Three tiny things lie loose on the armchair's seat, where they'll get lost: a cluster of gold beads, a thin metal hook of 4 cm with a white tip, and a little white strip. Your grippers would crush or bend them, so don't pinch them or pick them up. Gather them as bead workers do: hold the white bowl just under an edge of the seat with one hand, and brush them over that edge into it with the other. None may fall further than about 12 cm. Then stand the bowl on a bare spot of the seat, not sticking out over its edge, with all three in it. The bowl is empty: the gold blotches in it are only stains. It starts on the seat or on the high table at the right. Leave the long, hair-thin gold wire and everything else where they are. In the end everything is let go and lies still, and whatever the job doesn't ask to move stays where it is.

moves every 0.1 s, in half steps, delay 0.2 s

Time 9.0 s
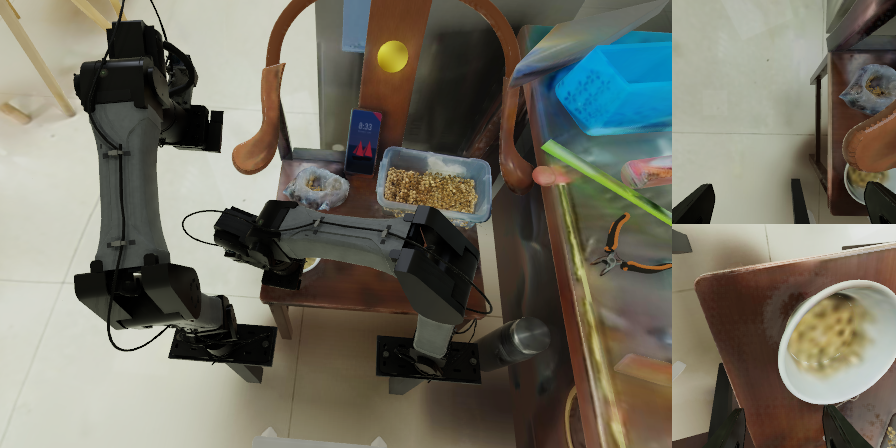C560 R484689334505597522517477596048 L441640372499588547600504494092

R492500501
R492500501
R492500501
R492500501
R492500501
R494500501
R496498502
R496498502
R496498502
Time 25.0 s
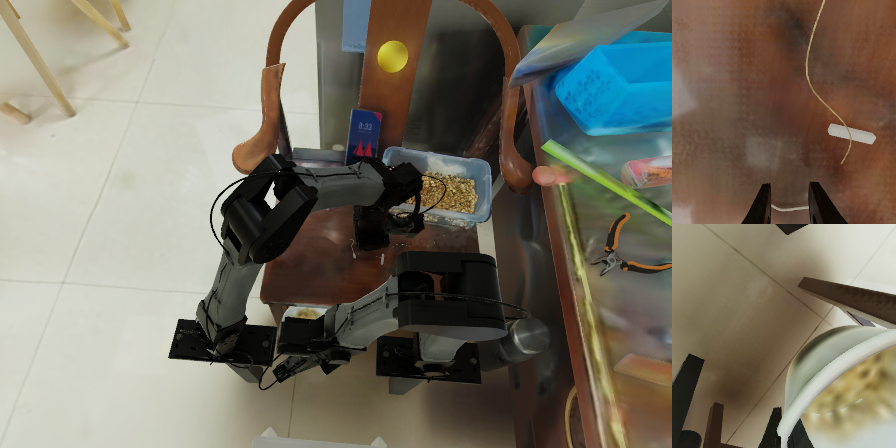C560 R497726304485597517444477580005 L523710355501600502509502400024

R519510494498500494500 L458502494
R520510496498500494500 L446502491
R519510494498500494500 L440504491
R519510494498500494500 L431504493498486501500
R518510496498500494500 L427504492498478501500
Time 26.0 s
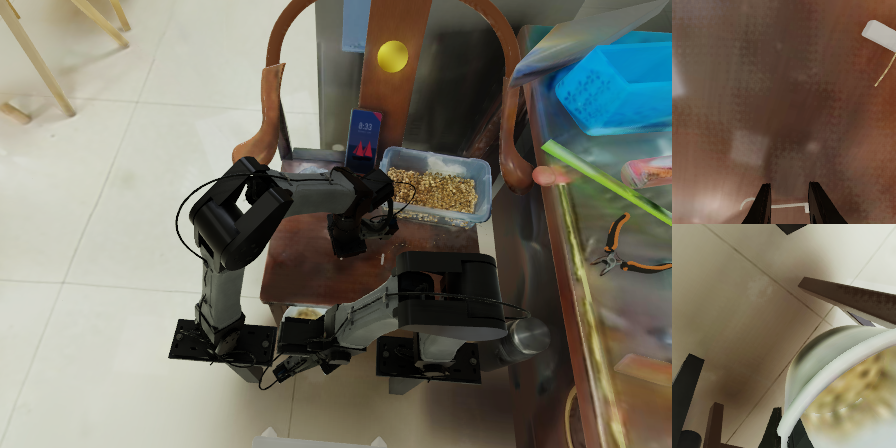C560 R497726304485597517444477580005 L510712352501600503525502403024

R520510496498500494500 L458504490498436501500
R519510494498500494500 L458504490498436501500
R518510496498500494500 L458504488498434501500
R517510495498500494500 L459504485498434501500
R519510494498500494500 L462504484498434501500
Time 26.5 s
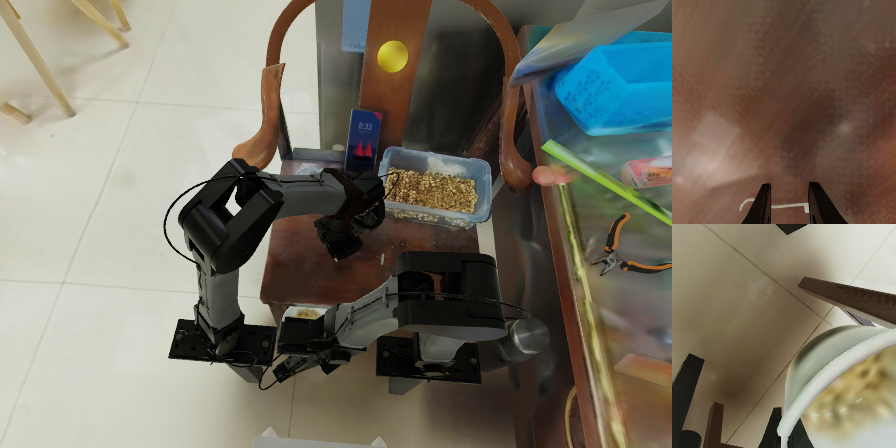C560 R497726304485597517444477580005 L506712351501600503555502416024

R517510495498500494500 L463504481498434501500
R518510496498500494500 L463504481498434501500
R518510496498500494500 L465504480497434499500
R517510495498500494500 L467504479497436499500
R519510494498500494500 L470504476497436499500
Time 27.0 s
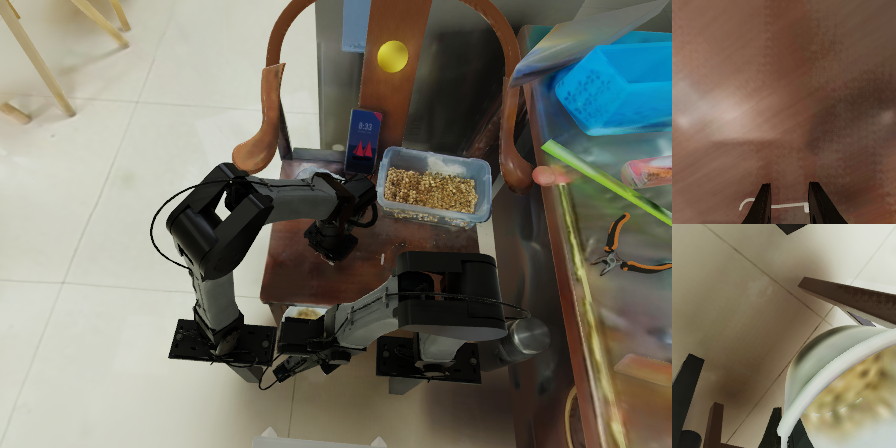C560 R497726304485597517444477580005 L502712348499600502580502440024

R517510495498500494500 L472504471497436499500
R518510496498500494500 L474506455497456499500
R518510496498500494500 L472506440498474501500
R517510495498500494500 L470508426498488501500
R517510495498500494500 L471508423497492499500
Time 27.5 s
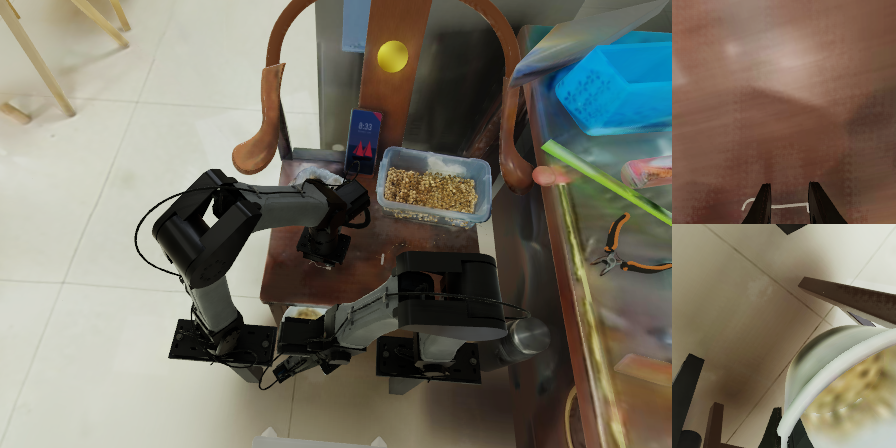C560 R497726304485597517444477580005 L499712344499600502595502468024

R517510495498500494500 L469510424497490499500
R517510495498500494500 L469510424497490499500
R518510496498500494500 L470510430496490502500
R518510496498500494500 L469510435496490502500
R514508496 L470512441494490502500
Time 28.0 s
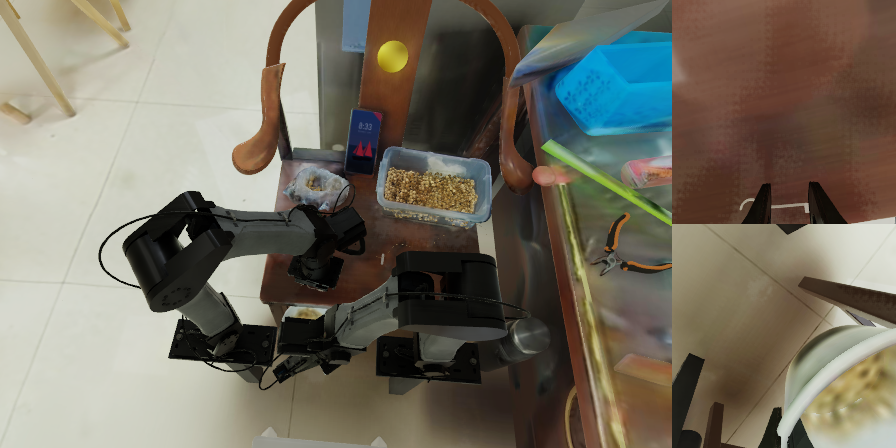C560 R497726304485597517444478580005 L495712330499600503595502468024

R512508497 L469512444494490502500
R512508497 L471512447494490502500
R512508497 L469512448493492503500
R512508497 L469512459493492503500
R510506498 L480494469494492501500
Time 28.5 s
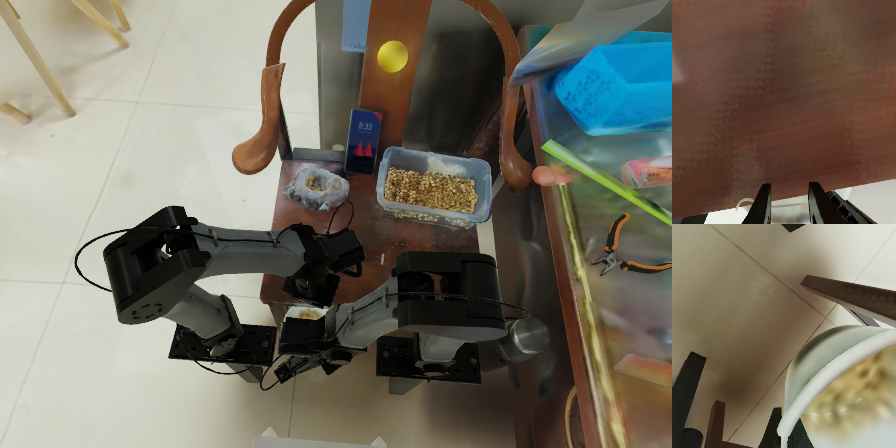C560 R498726304486598516444478580005 L493712322500600505595501469024

R507506497 L490476478496492500500
R504504498 L498476486498492496500
R506504498 L507482497501492493500
R504504500 L509488500501494493500
R504504500 L506490499501496493500
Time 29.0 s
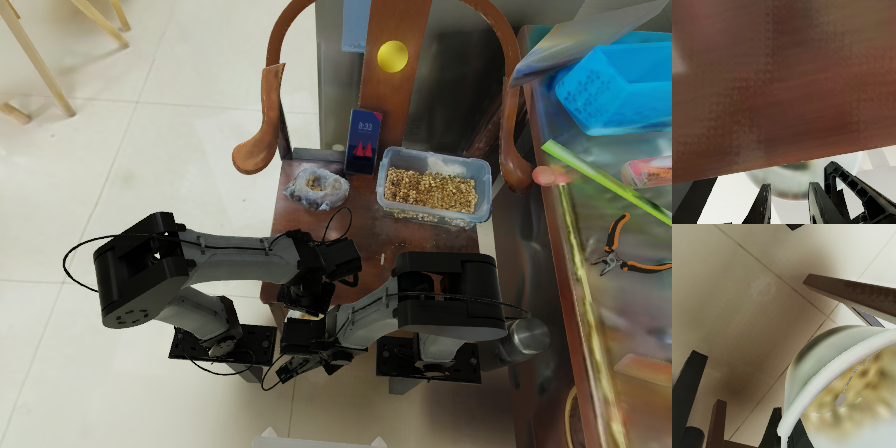C560 R499726304486598516443479580005 L491710317498600502595503470024

R504504500 L506490499501496493500
R504504498 L506490499499496494500
R504504498 L504490498499496494500
R504504498 L504492500500496496500
R504504500 L504492500500496496500
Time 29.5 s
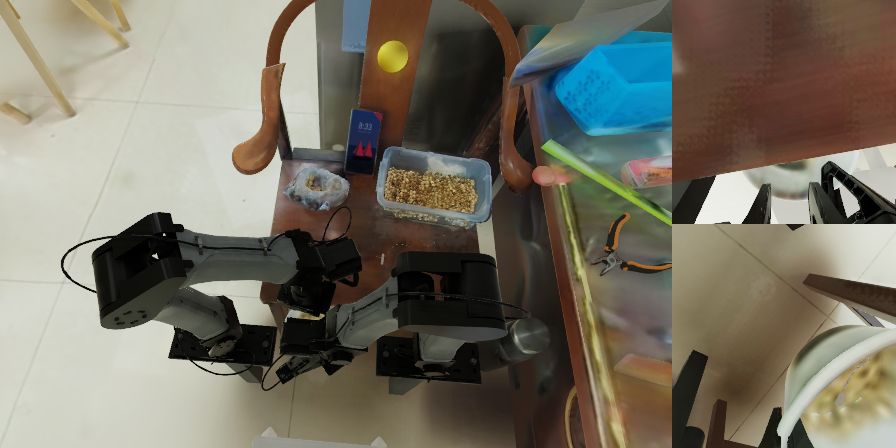C560 R499726303486598516443479580005 L491710317499600502595502470024

R504504500 L504492500500496496500
R504504498 L504492500500496496500
R504502498 L504492500500496496500
R504502498 L504492500500496496500
R503502501 L504492500500496496500
R503502501 L502494499
R504504500 L502496499
R504502498
R504502498
hold
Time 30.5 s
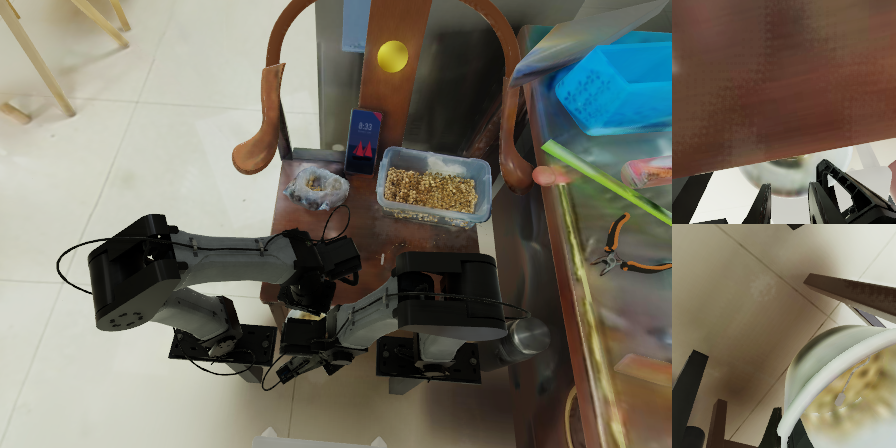C560 R499727303486598516443479580005 L492709317501600502596500472024

hold
L503490503500516500500
L509480507502530499500
L524476516502544499481
L536476522503552501481
L546484530502556504494
L550490535502558504500
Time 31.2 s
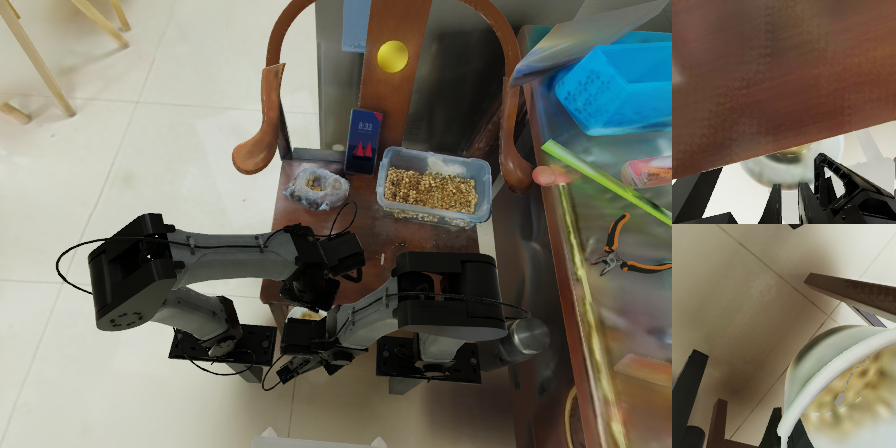C560 R499727303487598516443479580005 L495705318502600503592499461006

L557494541501558506500
L560496544501558506500
L540502533500542504500
L540504533500542504500
L549504538500542504500
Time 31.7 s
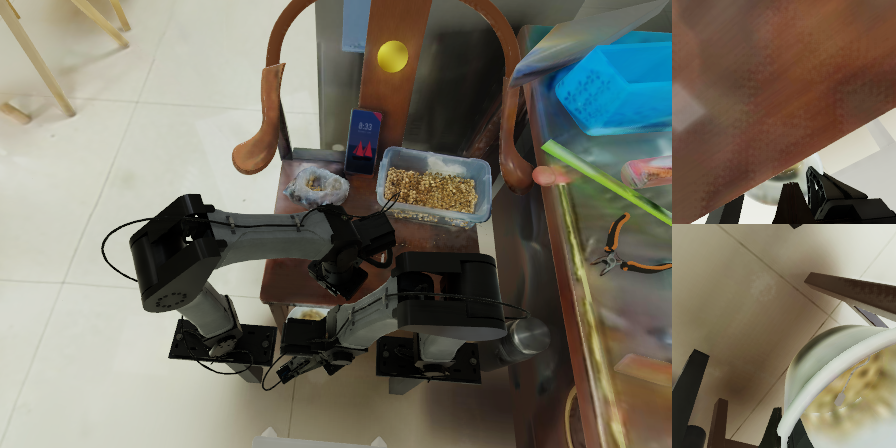C560 R499727303487598516443480580005 L508701326503600503575500434001

L546506535500536504500
L546508535500540504500
L550508539501542506500
L545510537500536504500
L547512538501540506500
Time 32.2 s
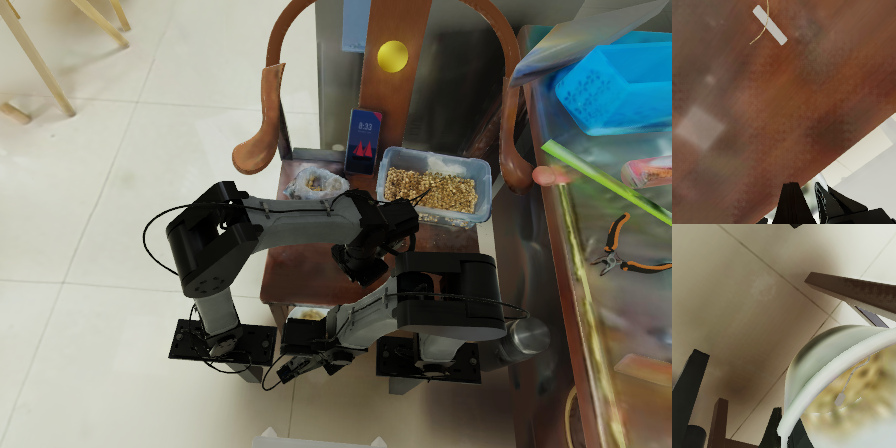C560 R499727303487598516443480580005 L518699332503600503558501419001

L547512538499542507500
L541514534500538504500
L533518531500536504500
L527516527499534507500
L530518528500532504500
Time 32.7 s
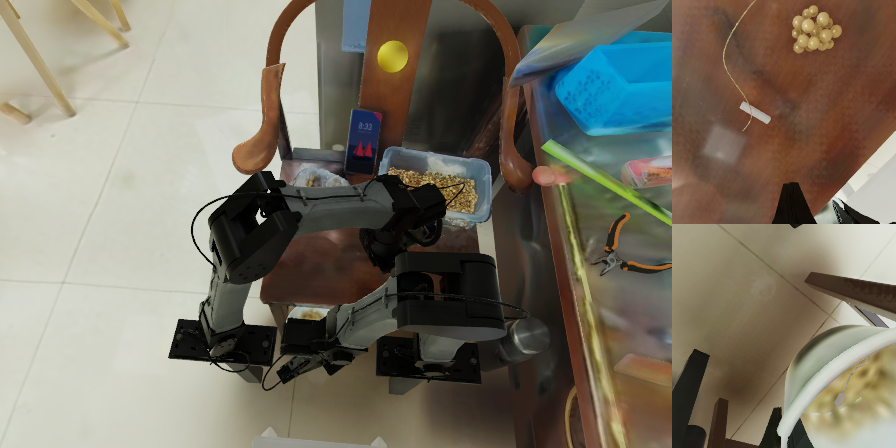C560 R499727303487598516443480580005 L530699339503600503539502408001

L522520525500528504500
L514518522500526504500
L511518521499524507500
L509520520499522507500
L510522518499520507500
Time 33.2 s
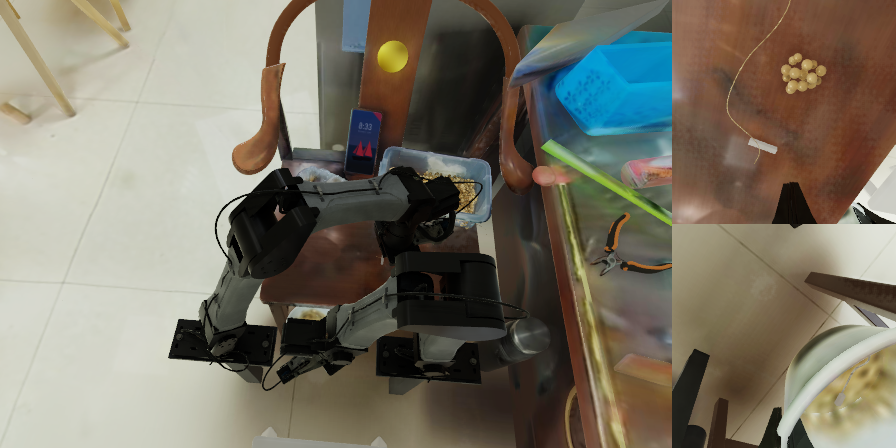C560 R499727303487598516443480580005 L536698342503600503523502403001

L507522517499520507500
L508522518500520504500
L505522515500516504500
L497522512500512504500
L494522511498506505500
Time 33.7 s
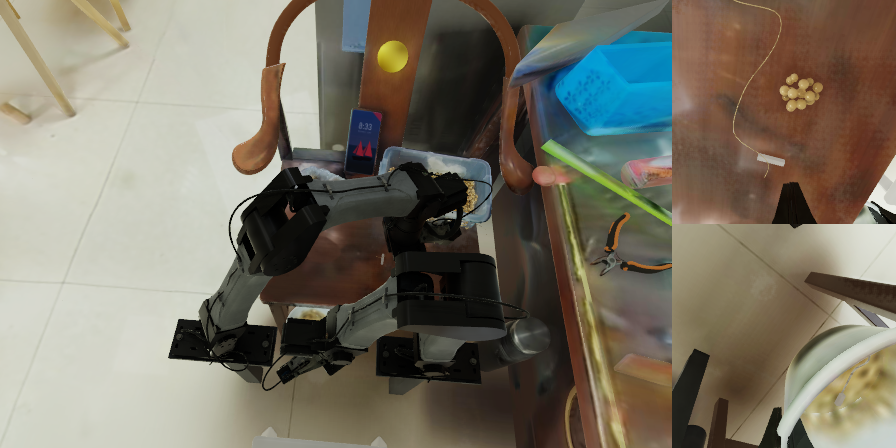C560 R499727303487598516443480580005 L539698344503600503513503401001

L493522509499504507500
L494522511499504507500
L493522509498504505500
L493522509498504505500
L493522509498502505500
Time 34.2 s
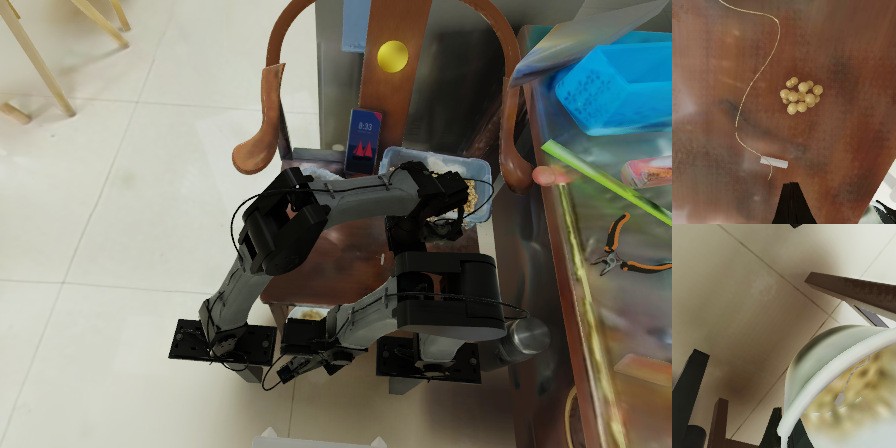C560 R499727303487598516443480580005 L540698345503600503510503401001

L492522508498502505500
L492522508498502505500
L492522508498502505500
L492522508498502505500
L492522508498502505500
L494520507
L494514502
L498508501
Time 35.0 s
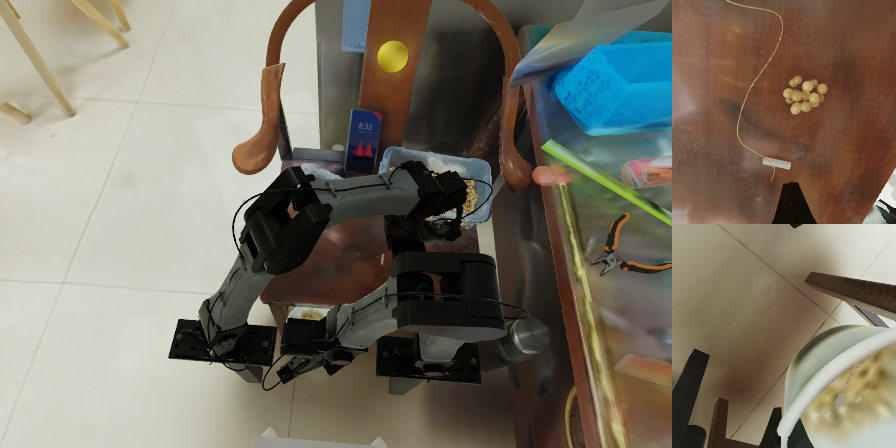C560 R499727303487598516443480580005 L539699346502600502509502400001

hold
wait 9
R509502496498512501500 L508506508501496502500
R521502493498524501500 L517512514500492500500
R517500493498522501500 L532528523501488497500
R505496496500514504500 L538538527502486495500
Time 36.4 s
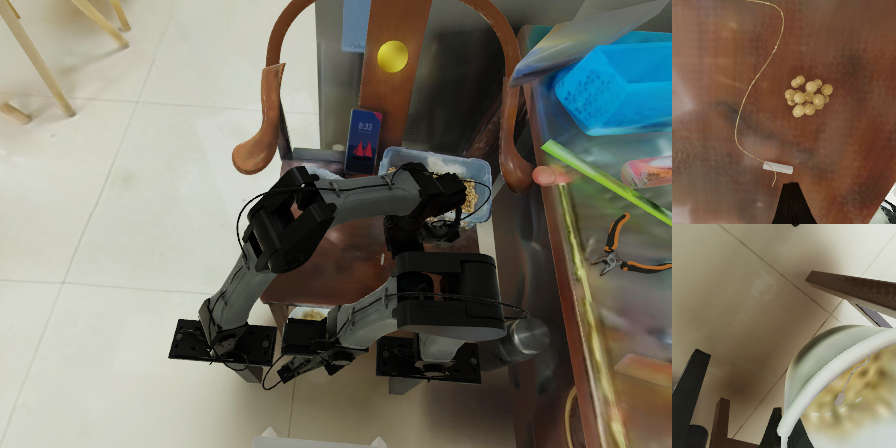C560 R500727303488598516445480582005 L539702346500600501509501400001

R491492500502506506500 L516536513502486495500
R491492500502502506500 L495530498502486495500
R488490498502500506500 L479520487501490497500
R488492498502500506500 L474510485502492499500
R488492498502500506500 L474498490
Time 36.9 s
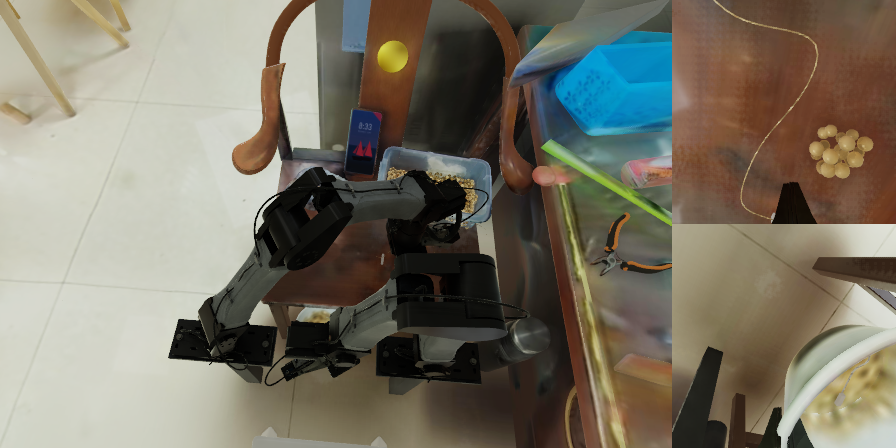C560 R503728303491598515452482586005 L542711348500600502513502401001

R487492499502500506500 L465498489500496500500
R487492499502500506500 L460498489
R487492499502500506500 L457498492
R487492499502498506500 L454500489498488501500
R487492499502498506500 L448500486498478501500
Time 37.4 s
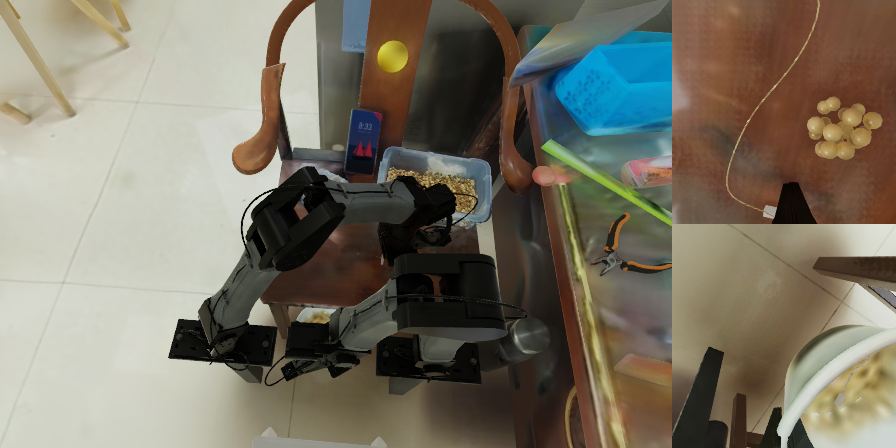C560 R504728303491598515452482586005 L538712347502600502515502401001

R488492498502498506500 L439500481498464501500
R487492499502498506500 L435500476498454501500
R487492499502498506500 L433500472496448502500
R487492501502498506500 L434500470496448502500
R487492501502498506500 L435502467498448501500
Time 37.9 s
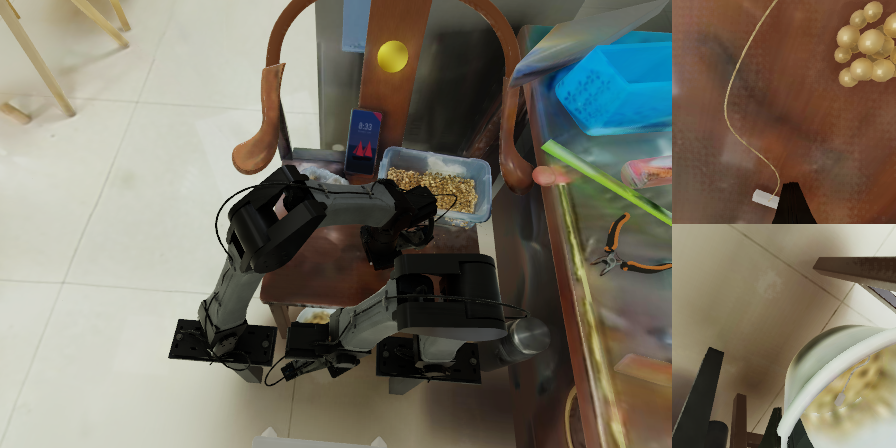C560 R504728302491598515452482586005 L528712345502600502529502404001

R487492501502498506500 L437502464498448501500
R487492499502498506500 L438502462498450501500
R487492501502498506500 L440502458498450501500
R487492501502498506500 L443502453498454501500
R489492500502498506500 L445502450498458501500
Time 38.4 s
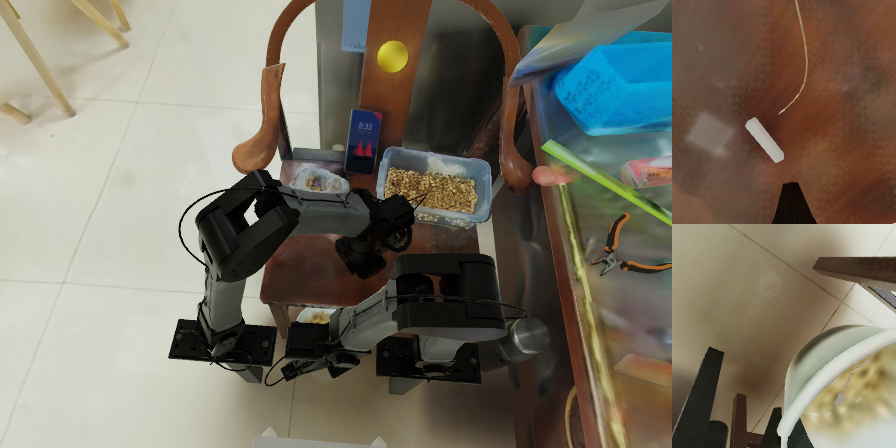C560 R504728302491598515452482586005 L517712339501600502555501417001

R489492500502500506500 L447502449498462501500
R487492501502500506500 L451502447500466500500
R487492501502500506500 L453504446499468498500
R487492501502498506500 L453504446499470498500
R487492501502498506500 L459506450498472501500
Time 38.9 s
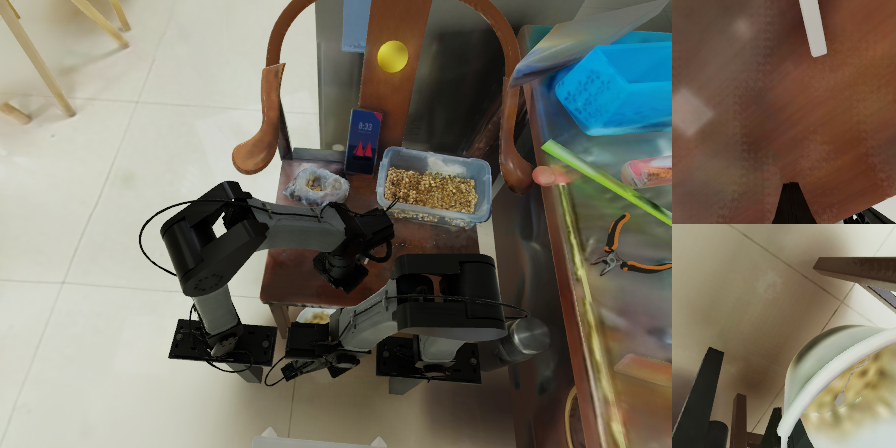C560 R504728302491598515452482586005 L507712331500600502573501431001

R489492500502498506500 L464506452498474501500
R489492500502500506500 L467506455498480501500
R489492500 L467506455498484501500
R487492501502498506500 L468506457498488501500
R487492501502498506500 L469508459498492501500
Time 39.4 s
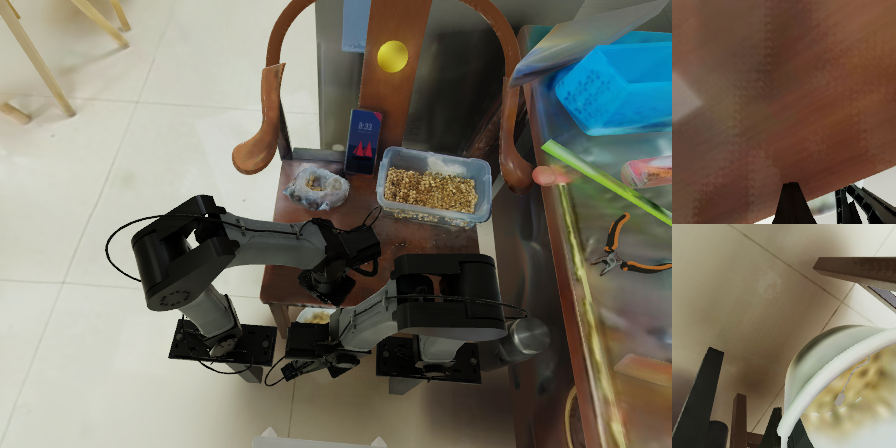C560 R504728302491598515452482586005 L500712324500600502581501442001

R487492501502498506500 L474508465496494502500
R487492501502498506500 L483500475
R489492500502498506500 L487494480497496499500
R489492500 L492488482
R489492500 L497482484
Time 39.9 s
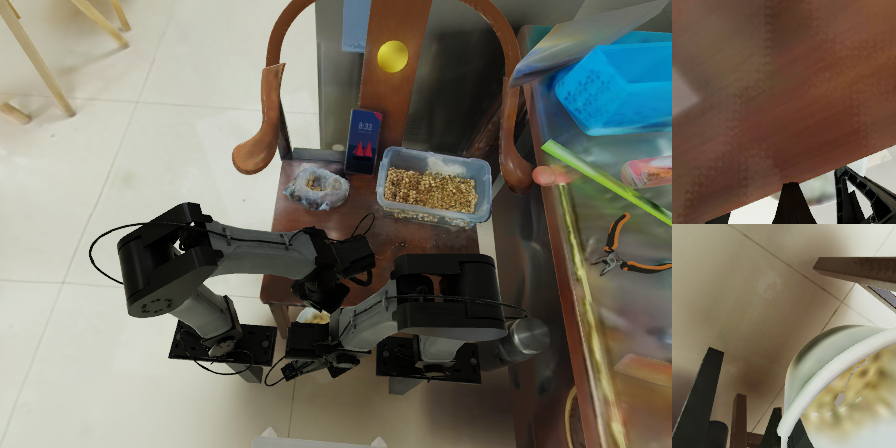C560 R503728302491598515452482586005 L498712320500600503583502445001

R492494501 L503478488
R492494501 L509474492501498493500
R492494501 L515476494502498490500
R492494501 L518476496502498488500
R493494503 L518480496502498488500
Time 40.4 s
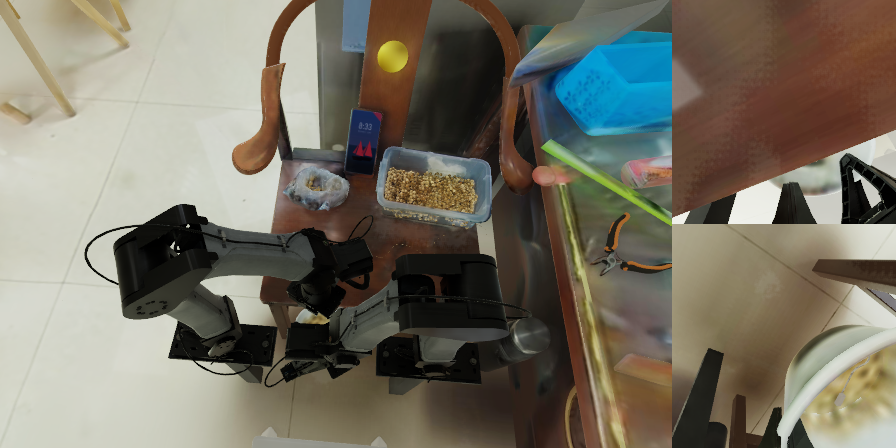C560 R503728302490598515452482586005 L495711318497600501583503445001

R493496503 L516480497502500490500
R494496502 L516480497502500490500
R494498502 L517482499502498490500
R494498502 L517482499502498490500
R494498502 L516480497502498490500
R494498502 L516480497502500490500
R494498502 L517482499502498490500
R496498502 L517482499502498490500
R496498502 L516482497502500490500
R496498502 L516482497502500490500
R496498500 L516482497502498490500
R496498500 L516482497502498490500
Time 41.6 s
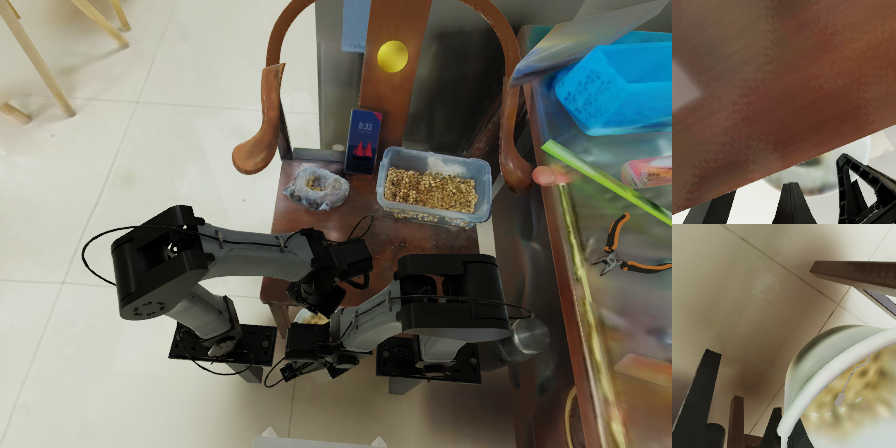C560 R503727302489598516452481585005 L495711318498600501583503445001

R496498500 L516482497502500490500
R496498500 L516482497502500490500
R496498500 L516482497502500490500
R496498500 L516482497502500490500
R496498500 L516482497502500490500
R496498500 L514484498501498493500
L511490500
L504496498
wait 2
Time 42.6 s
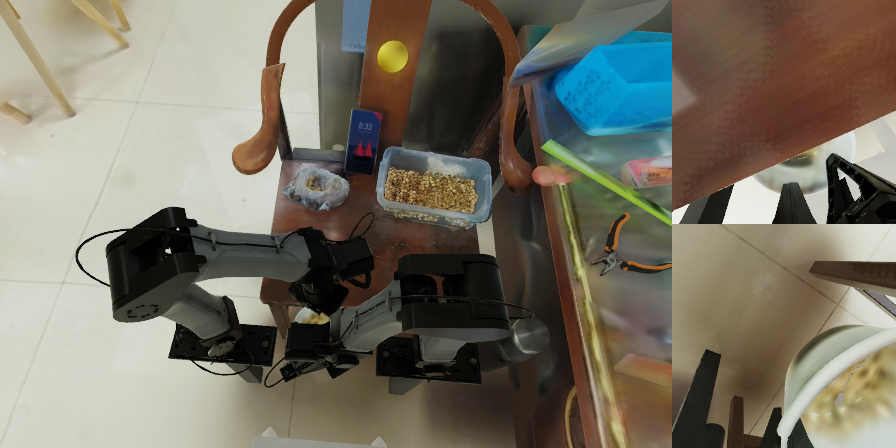C560 R503727302489598516452481585005 L498709318501600502584500445001

hold
L503488501500514500500
L505480502500530500500
L516472511502544499500
L522472515503550497500
L527476521504554498509
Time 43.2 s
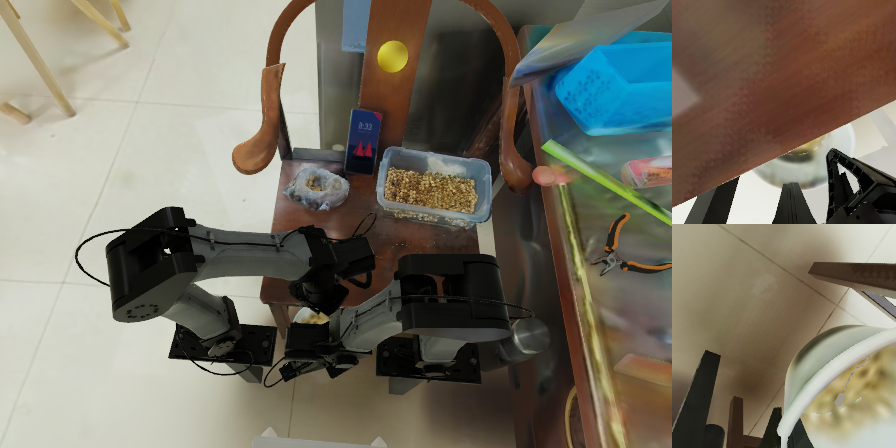C560 R502727302489598516452480585005 L498707318500600502580501440001

L526482524503556501509
L531488530502556504505
L532492534501556506500
L536494537502556506500
L539496540502556504500
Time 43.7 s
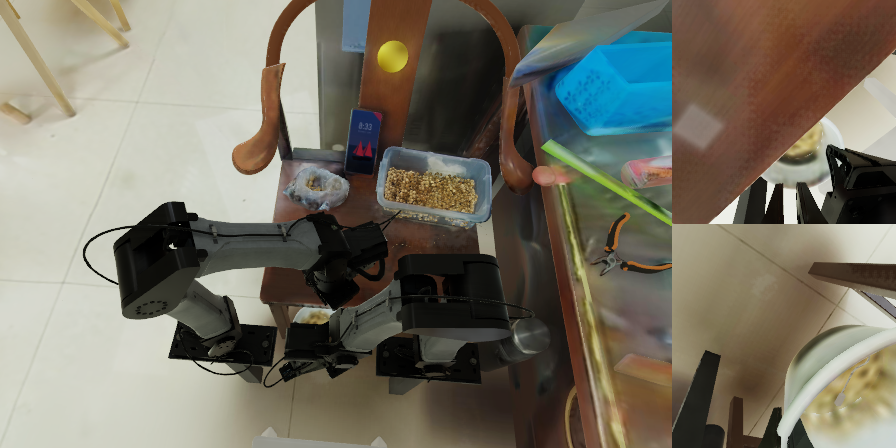C560 R502727302489598516452480585005 L504701321504600503558500418010

L540498542502556504500
L541500545501556506500
L543502544501556506500
L545504548502556506500
L544506546502556506500
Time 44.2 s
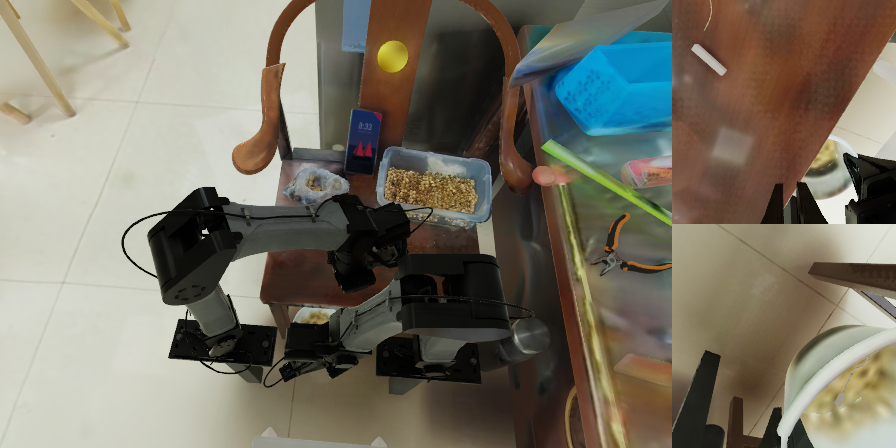C560 R502727302489598516452480585005 L514698329504600503529502404010

L543508549502556506500
L543510549501556506500
L540510548501556506500
L540512546502556506500
L534514542502554506500
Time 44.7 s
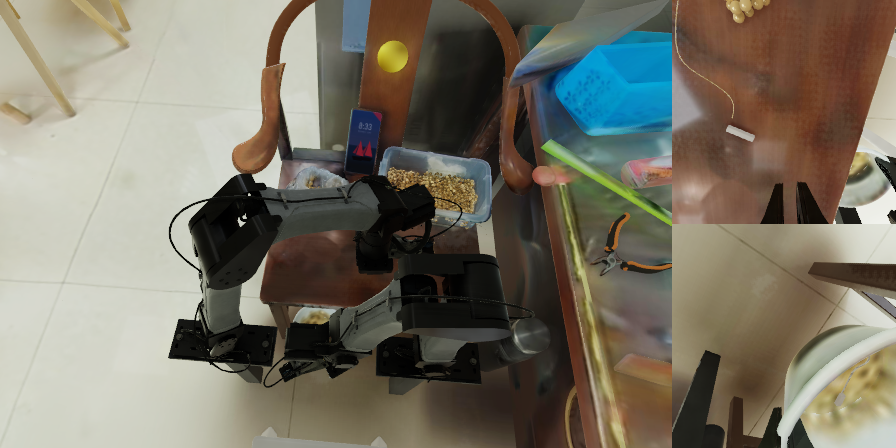C560 R502727302489598516452480585005 L525696337504600503497503400010

L521516534501542506500
L515516530501538506500
L513516529501534506500
L512516528500532504500
L509518525501526506500
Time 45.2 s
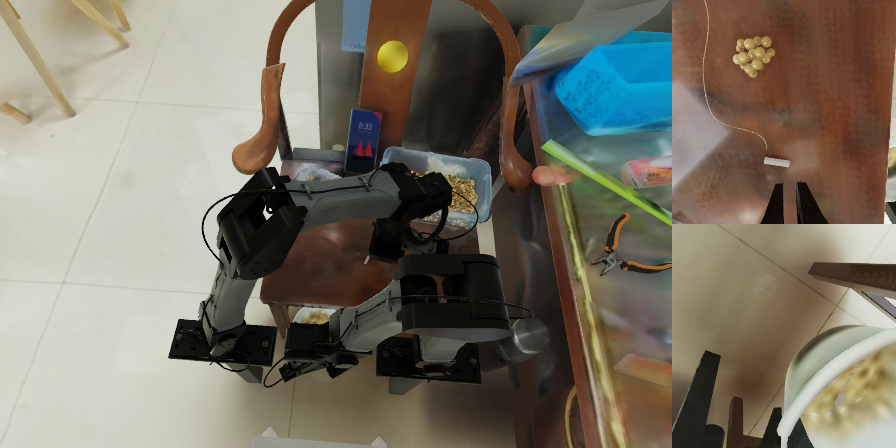C560 R502727302489598516452480585005 L532696342504600503470504405010

L506520524501526506500
L506520524501526506500
L505520522499526507500
L506520524499526507500
L502520521498520505500
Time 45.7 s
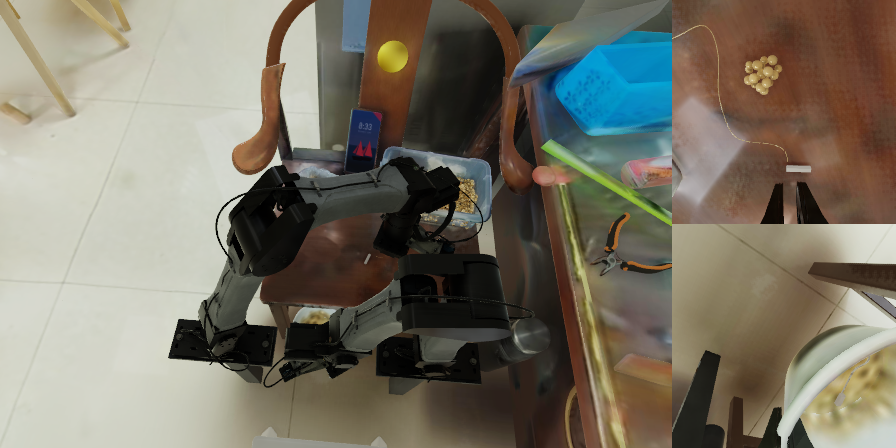C560 R502727302489598516452480585005 L536695345505600503455504411010

L498522516500514504500
L492522512498508505500
L492522512498504505500
L494520511498502505500
L494520511498502505500
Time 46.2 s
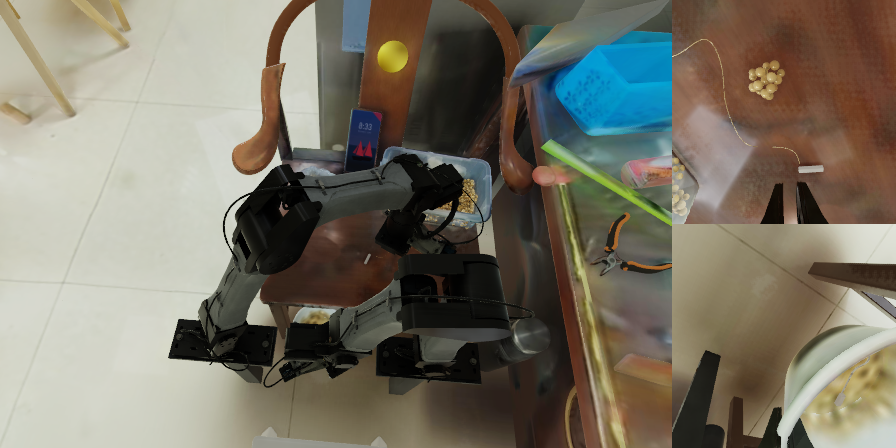C560 R502727302489598516452480585005 L537695347505600502447504415010

L494522511498502505500
L493522509498502505500
L493522509498502505500
L493522509498502505500
L493522509498502505500
L491522510498502505500
L493518509
L494512507
L497508503
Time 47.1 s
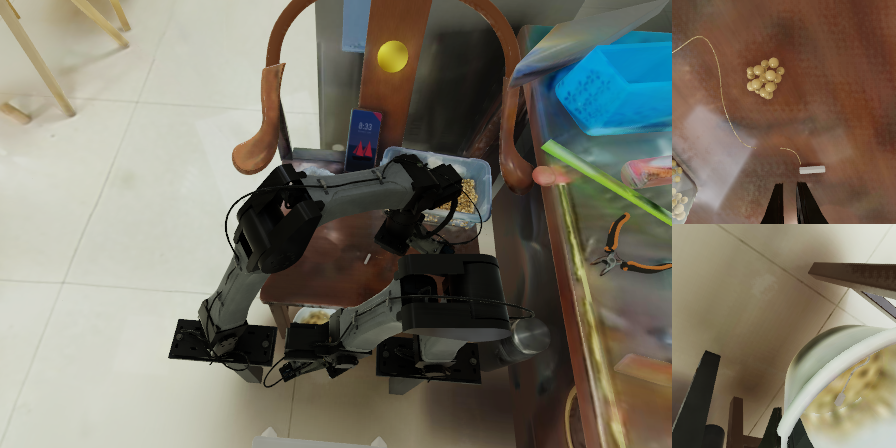C560 R502727302489598516452480585005 L537697347503600502446503416010

L497508503
L497508503
L497508503
L497508503
L497508503
L497508503
L497508503
L497506503
L497506503
L497506503
L499506503
L490514491
L480520478500502500500
L473548468
L471558464
L484532472
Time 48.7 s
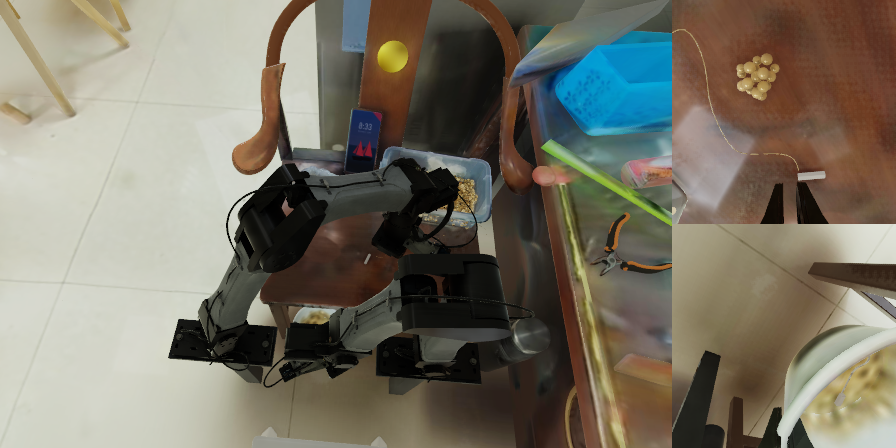C560 R502727302489598516452480585005 L535701347502600501446501416010

L479520483
L481514495505502496500
L475514498
L471508499
L467500505
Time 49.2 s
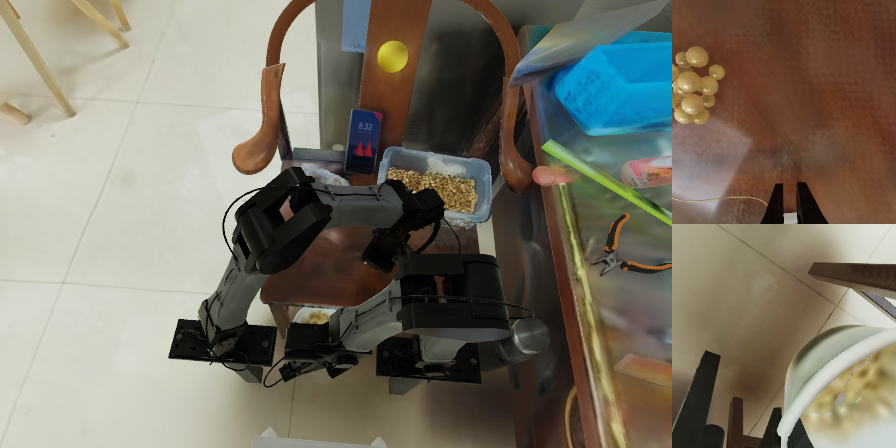C560 R502727302489598516452480585005 L531711343501600500445501416010

L461500510
L457500516500492500500
L456500519500484500500
L459502516500470500500
L464500513500460500500
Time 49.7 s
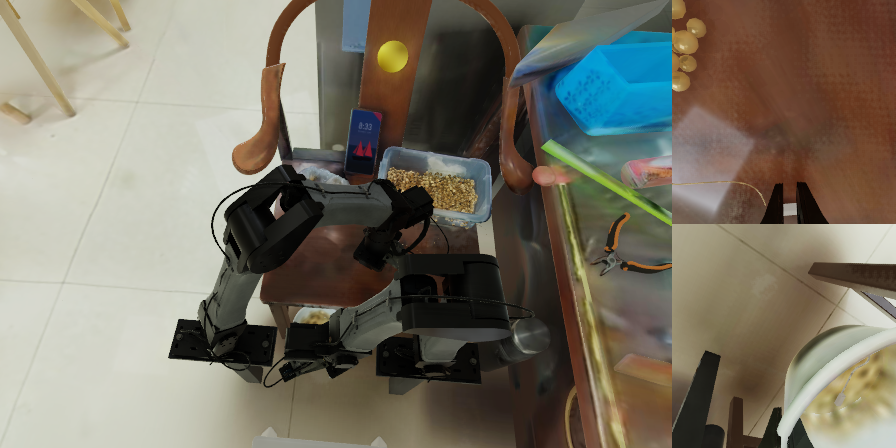C560 R502727302489598516452480585005 L527712346503600501446502416010

L465500511501450502500
L464502511501444502500
L461502510501442502500
L460502509500440500500
L459502505498440501500
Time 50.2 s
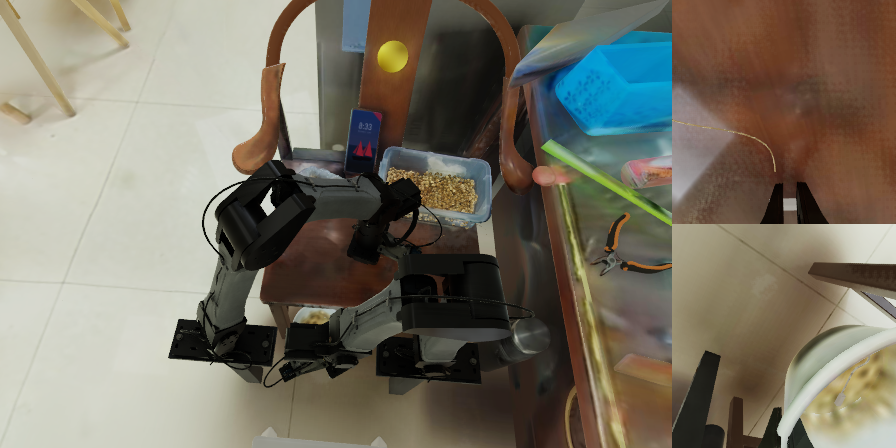C560 R502727302489598516452480585005 L522712349503600501467502406010

L458502503499440503500
L459502500499440503500
L459502500501440502500
L458502499501440502500
L457502497501440502500
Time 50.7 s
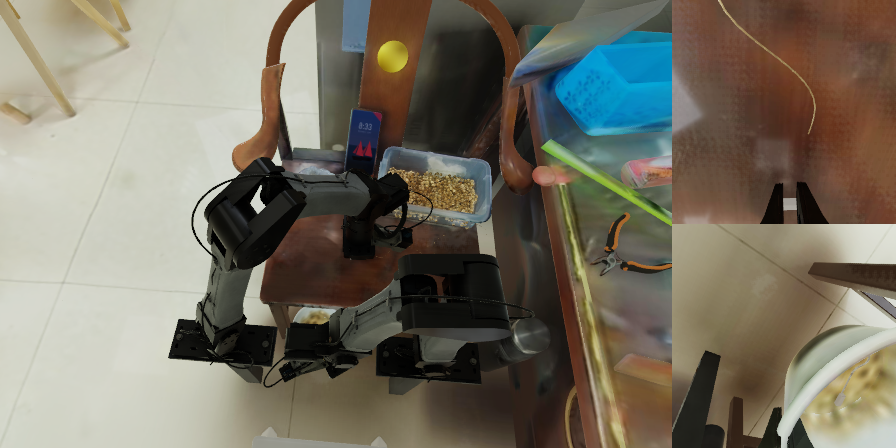C560 R502727302489598516452480585005 L517712350502600501500501400010

L456502495501438502500
L457502492498438501500
L459502492498438501500
L460502489500440500500
L461502486500440500500
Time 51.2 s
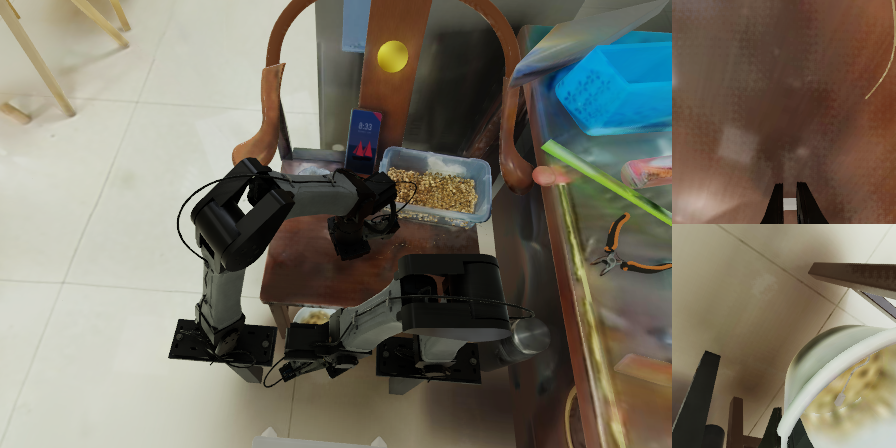C560 R502727302489598516452480585005 L511712350501600502534501406010

L461504484499440503500
L462504484498438501500
L463504481500438500500
L462504477498438501500
L464504477499438503500
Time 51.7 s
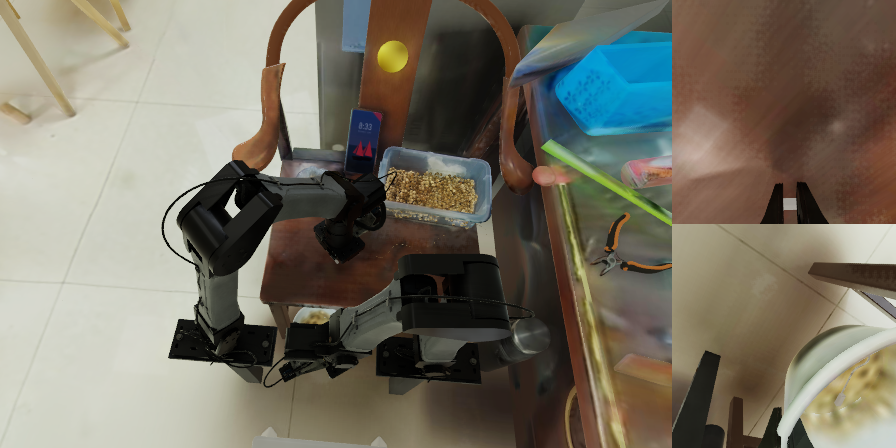C560 R502727302489598516452480585005 L507712348501600502563501423010

L467504475498440501500
L469504474498440501500
L472504471498440501500
L475504467498440501500
L477504462500446500500
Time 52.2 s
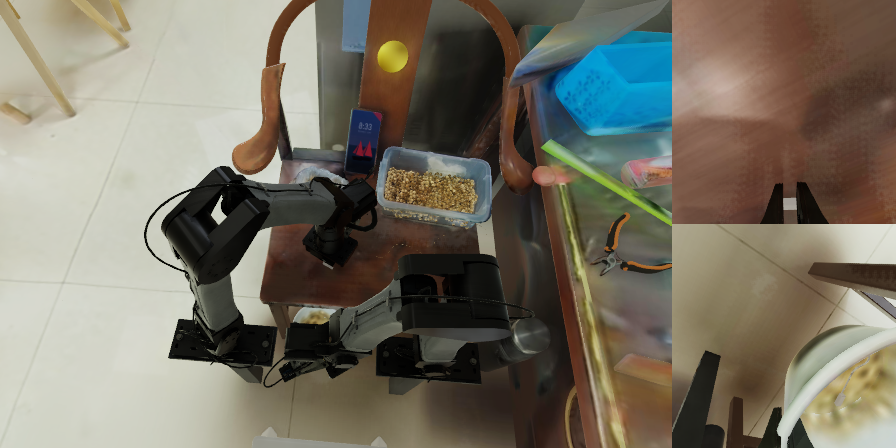C560 R502727302489598516452480585005 L502712345500600501586501448010

L477504458500452500500
L477506442500468500500
L477506432500480500500
L475508423499488503500
L475508423499492503500
